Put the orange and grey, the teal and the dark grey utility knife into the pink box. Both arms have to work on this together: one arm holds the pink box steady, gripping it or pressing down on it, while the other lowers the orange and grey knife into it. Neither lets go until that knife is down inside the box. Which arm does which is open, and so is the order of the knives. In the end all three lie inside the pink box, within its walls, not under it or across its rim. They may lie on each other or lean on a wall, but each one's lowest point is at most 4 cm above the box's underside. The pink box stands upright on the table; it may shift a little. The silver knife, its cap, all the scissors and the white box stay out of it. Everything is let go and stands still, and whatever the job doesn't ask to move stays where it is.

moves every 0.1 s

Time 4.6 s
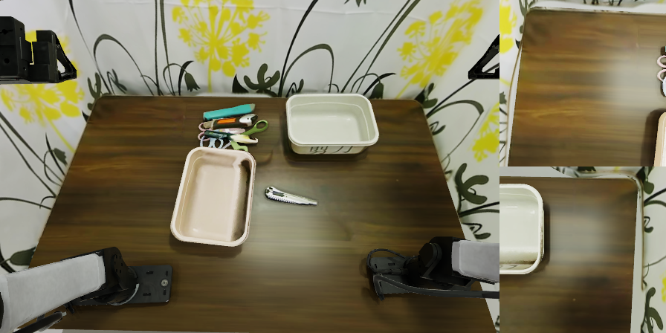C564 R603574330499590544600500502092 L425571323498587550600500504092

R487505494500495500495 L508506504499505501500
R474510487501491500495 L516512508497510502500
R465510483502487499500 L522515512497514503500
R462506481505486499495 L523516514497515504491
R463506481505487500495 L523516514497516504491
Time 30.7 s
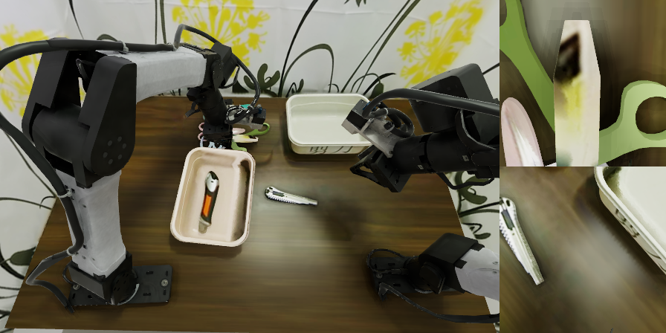C564 R555610307465588533564496577029 L489646344523597496495497400046

hold
L500499500501500500460
L500499500501500500460
L500499500501500500478
L499499499500500500481
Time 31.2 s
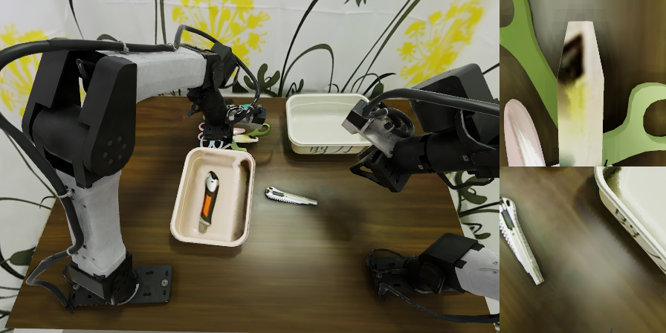C564 R555610307465588533564496577029 L490646344524597497495498400020

L499499499500500500481
L499499499500500500481
L500493501501500500490
L501488504
L501475506503499499490
L501463509504499498490
L504452513506491497490
L507443517508484496490
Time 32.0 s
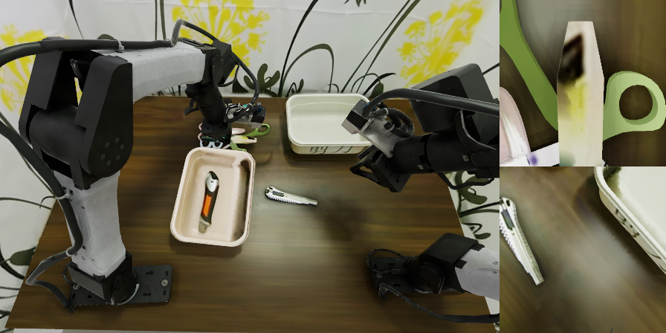C564 R555610307465588533564496577029 L489642342522597493499493400020

L507440516508477496490
L506443514507474496490
L504450507505472498490
L502455501504471498490
L501463496504471499490
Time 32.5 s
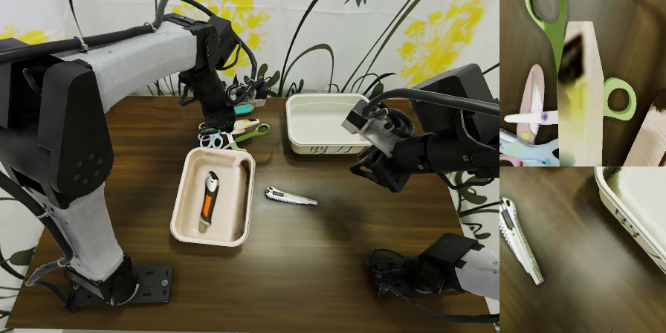C564 R555610307465588533564496577029 L490629341524597500526494404020

L499470492503471499490
L497481485501470500490
L498487484501470500490
L498488480502469500490
L498488479502469499490
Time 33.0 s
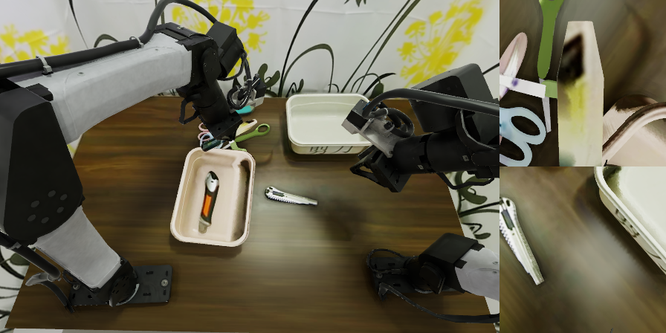C564 R555610307465588533564496577029 L491625333522597506556493418020

L497487478503469499490
L497488479503469499490
L497489479503468500490
L498489480503468499490
L498489481503468499490
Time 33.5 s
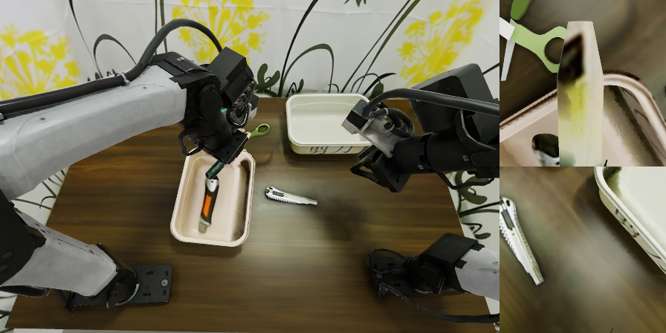C564 R555610307465588533564496577029 L491625319518598511581492441020

L498489481503468499490
L498489481504467499490
L497490480503467499490
L496491479503468499490
L495493478503469499490
